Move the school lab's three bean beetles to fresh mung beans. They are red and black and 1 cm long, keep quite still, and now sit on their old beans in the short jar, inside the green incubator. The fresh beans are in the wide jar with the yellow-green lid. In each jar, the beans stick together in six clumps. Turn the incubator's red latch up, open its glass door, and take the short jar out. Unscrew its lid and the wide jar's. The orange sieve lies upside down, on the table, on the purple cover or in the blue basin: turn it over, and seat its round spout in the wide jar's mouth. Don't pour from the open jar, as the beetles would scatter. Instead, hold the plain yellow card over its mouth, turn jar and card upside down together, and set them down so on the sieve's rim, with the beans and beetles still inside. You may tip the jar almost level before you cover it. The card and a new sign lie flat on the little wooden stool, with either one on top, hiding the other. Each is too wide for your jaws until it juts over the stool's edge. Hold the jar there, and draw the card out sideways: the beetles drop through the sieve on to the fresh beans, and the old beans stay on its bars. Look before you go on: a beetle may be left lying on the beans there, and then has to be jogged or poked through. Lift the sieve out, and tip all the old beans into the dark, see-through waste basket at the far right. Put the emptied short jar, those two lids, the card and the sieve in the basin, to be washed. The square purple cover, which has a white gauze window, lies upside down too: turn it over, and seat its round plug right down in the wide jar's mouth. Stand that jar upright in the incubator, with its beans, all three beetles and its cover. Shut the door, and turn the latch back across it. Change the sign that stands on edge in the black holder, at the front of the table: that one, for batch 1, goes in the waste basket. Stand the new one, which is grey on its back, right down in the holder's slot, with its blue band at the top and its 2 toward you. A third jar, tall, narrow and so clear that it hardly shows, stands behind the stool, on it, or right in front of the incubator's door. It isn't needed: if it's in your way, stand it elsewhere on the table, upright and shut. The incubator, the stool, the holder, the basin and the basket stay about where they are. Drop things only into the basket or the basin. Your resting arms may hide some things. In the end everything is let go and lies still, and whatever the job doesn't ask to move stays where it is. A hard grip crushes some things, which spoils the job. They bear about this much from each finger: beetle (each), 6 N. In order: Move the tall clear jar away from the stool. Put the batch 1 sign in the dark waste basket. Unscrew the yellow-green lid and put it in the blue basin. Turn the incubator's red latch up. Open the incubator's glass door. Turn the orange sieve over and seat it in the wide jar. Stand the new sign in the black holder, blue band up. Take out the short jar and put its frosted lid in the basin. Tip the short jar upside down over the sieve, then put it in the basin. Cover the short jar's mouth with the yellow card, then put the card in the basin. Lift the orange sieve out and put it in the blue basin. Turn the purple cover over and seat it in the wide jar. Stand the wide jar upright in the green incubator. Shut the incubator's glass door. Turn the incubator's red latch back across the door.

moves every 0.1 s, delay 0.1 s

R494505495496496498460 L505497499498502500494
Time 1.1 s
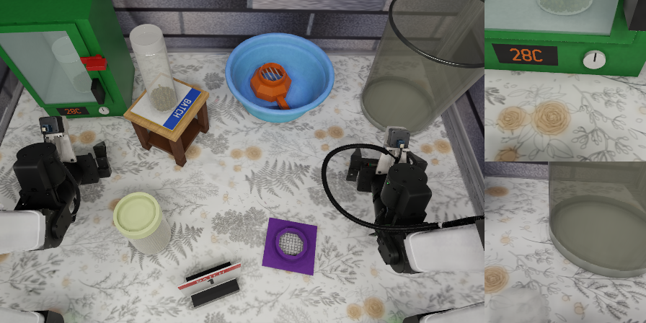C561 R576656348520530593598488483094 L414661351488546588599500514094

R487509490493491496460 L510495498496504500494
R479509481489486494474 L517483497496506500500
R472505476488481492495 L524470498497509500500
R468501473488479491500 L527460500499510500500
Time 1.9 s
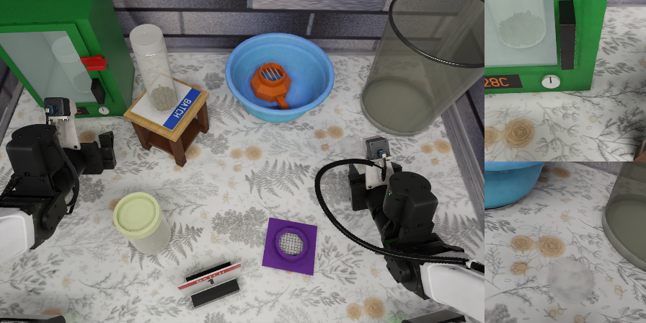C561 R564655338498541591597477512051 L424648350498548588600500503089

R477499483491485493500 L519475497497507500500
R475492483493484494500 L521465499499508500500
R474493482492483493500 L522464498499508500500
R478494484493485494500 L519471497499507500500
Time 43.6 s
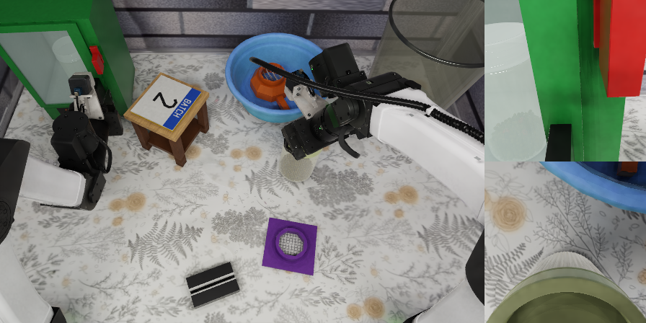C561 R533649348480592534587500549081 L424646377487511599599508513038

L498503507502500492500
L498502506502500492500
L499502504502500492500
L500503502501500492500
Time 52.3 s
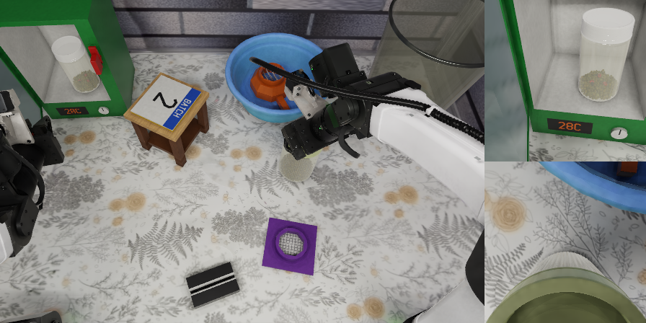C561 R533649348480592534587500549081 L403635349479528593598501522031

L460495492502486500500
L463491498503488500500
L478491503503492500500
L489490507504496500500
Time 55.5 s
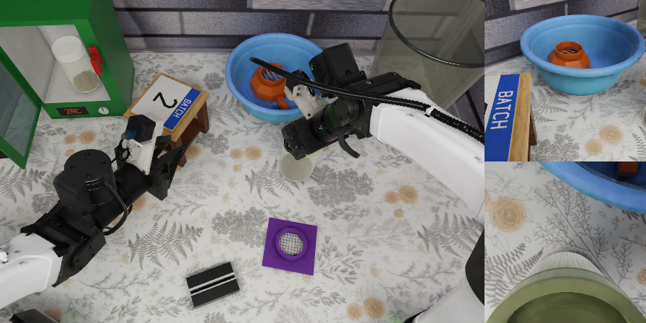C561 R533649349480592534587500549081 L473634336554524580583501444031

L539498497505514496500
L542500500507518493500
L542500504509521491500
L534495505509517491500
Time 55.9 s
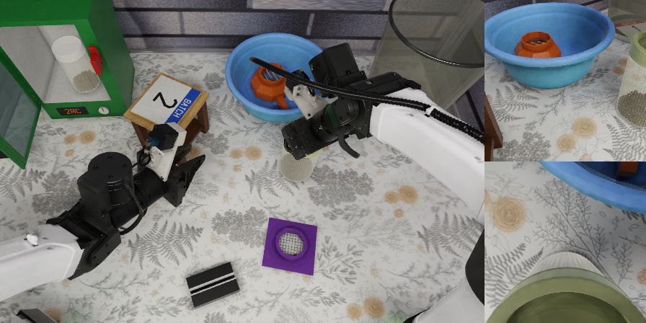C561 R533649349480592534587500549081 L482641335565526572574500433031

L536495505511519490500
L538492506512521488500
L532492507511518489500
L533498505510520489500
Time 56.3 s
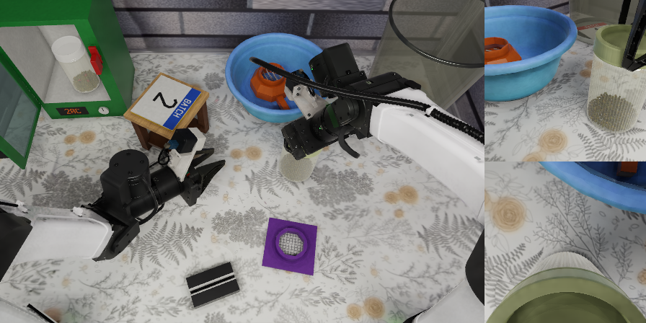C561 R533649349480592534587500549081 L491648337578521559561497421031

L535498503511522488500
L530497503510518490500
L530504501508520490500
L529504500507521490500
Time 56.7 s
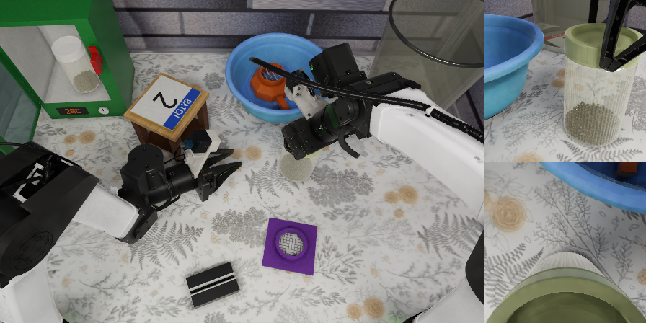C561 R533649349480592534587500549081 L500652339588512546546498411031

L526504502506518490500
L523509499503514493500
L520507496502511494500
L521507497502509495500
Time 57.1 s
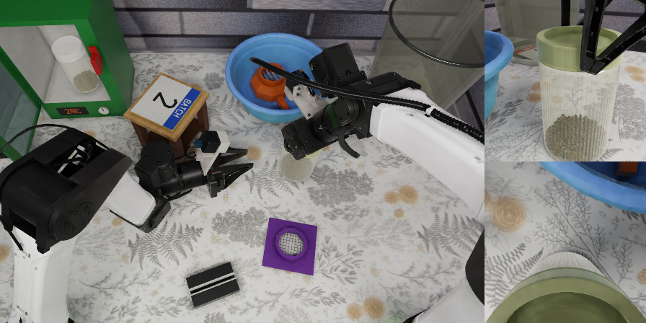C561 R533649349480592534587500549081 L506656341595504532532500405031

L519509498500507497500
L517510496499506498500
L515508495499505498500
L512508496499504498500
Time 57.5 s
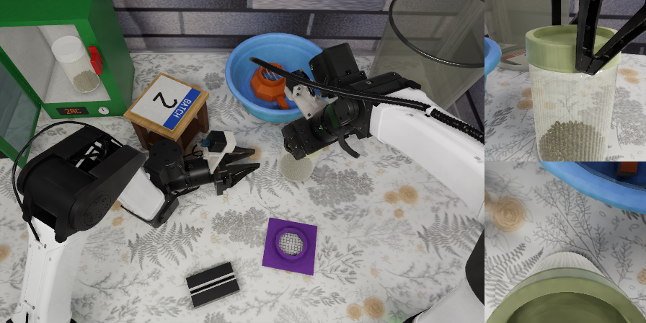C561 R533649349480592534587500549081 L510658342596502527527501404031

L511508498499503498500
L512506500
L512505502500501499500
L512505501
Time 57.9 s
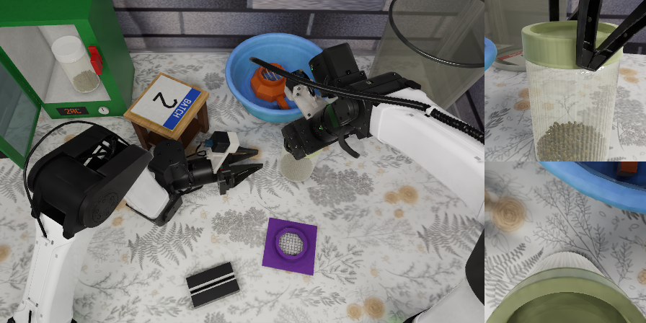C561 R533649349480592534587500549081 L512659343597501526526501403031

L510506500
L508508499
L506509498
L506509498
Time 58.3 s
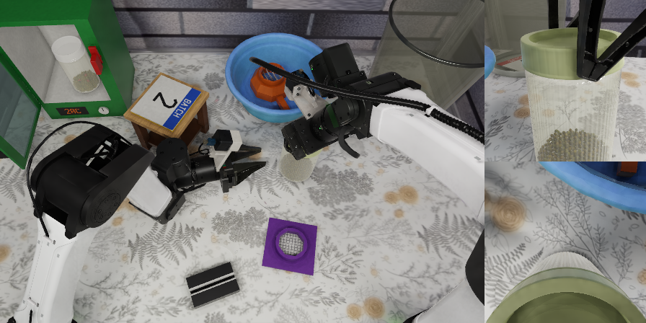C561 R533649349480592534587500549081 L513658344597500525525502403031

L506509498
L506509498
L505507498
L503503500
hold
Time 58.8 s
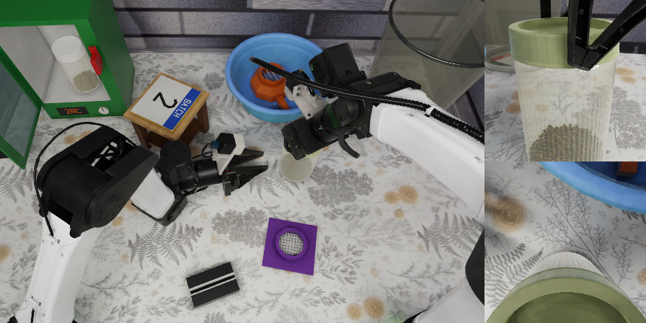C561 R533649349480592534587500549081 L515661343597501524524501403031

L500499502
hold
hold
hold
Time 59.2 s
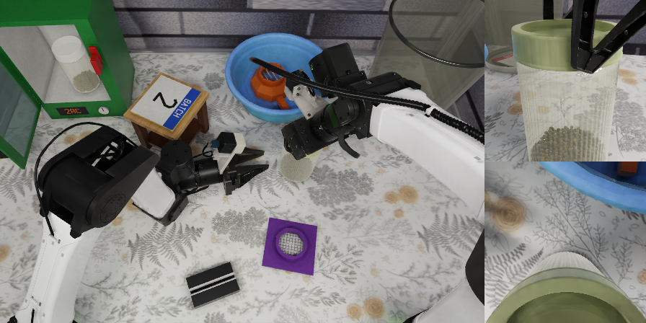C561 R533649349480592534587500549081 L515660343597500524524501403031

L499501500500500500540
L499500500500500500540
L502503501500500500540
L504504502501499499524
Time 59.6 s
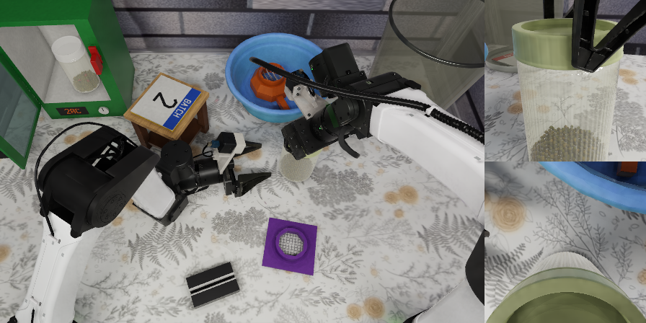C561 R533649349480592534587500549081 L515661343597500524524500403074

L511510504500499500516
L517514504
L524512505500499500500
L525511505499499501500
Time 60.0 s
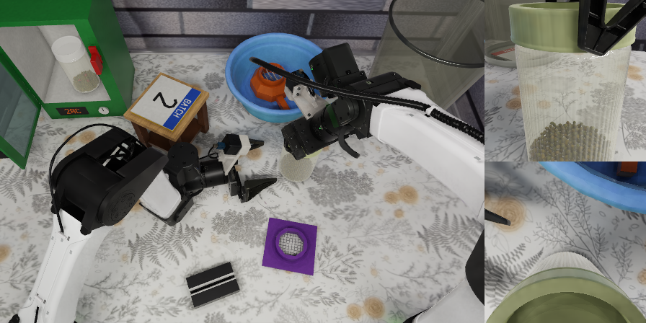C561 R533649349480592534587500549081 L518665344597501525525500403093

L520508505
L517504506
L514503506
L513503505
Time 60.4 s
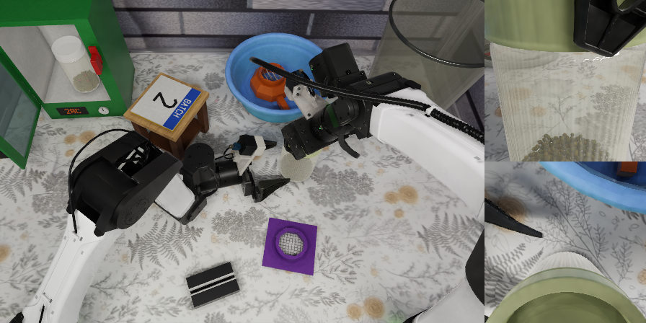C561 R533649349480592534587500549081 L525666346597501525525500403093

L512503503
L510504502
L510500501500501500500
L510497501501501499500
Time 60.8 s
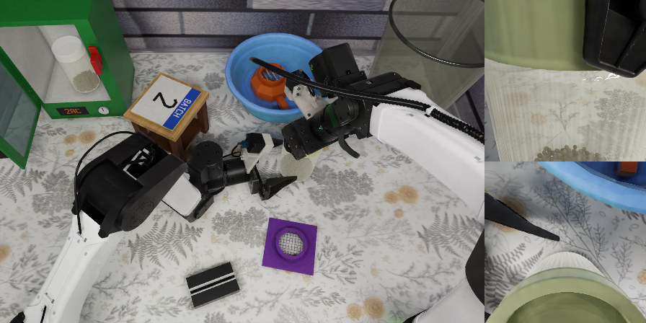C561 R533649349480592534587500549081 L529666347597501525525500403093

L508497500
L505498499
L502500499
hold
